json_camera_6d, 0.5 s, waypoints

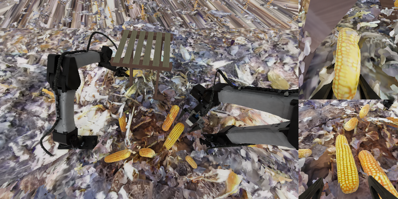R 187 137 535, -61 73 29, -65 -68 33, 78. L -156 -193 740, 82 28 49, -5 91 -42, 43. Camera 621, 1 -44 -90
{"right": {"position": [0.187, 0.137, 0.535], "rotation": [-0.443, -0.011, -0.897, -0.654, -0.681, 0.331], "gripper": 0.078}, "left": {"position": [-0.156, -0.193, 0.740], "rotation": [0.564, -0.321, -0.761, -0.053, 0.905, -0.422], "gripper": 0.043}}

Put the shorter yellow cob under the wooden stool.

{"right": {"position": [0.187, 0.137, 0.535], "rotation": [-0.443, -0.011, -0.897, -0.654, -0.681, 0.331], "gripper": 0.078}, "left": {"position": [-0.120, -0.213, 0.770], "rotation": [0.518, -0.372, -0.770, -0.046, 0.887, -0.460], "gripper": 0.000}}
